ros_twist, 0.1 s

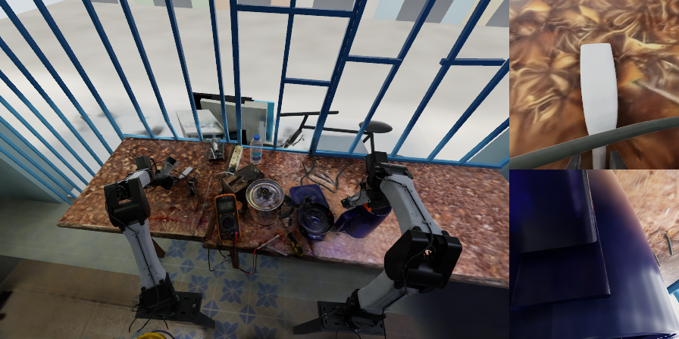R 354 -418 192, 18 -42 -89, 97 20 10, 15. L 534 449 21, 60 -36 -71, -51 -86 0, 23. Camera -83 30 858, 65 2 -76, 6 -100 2

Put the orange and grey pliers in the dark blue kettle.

right_twist: {linear: {x: 0.000, y: 0.000, z: 0.000}, angular: {x: -0.03, y: -0.02, z: 0.00}}
right_gripper: {position: 0.000}
left_twist: {linear: {x: 0.000, y: 0.000, z: 0.000}, angular: {x: 0.00, y: 0.00, z: 0.00}}
left_gripper: {position: 0.024}
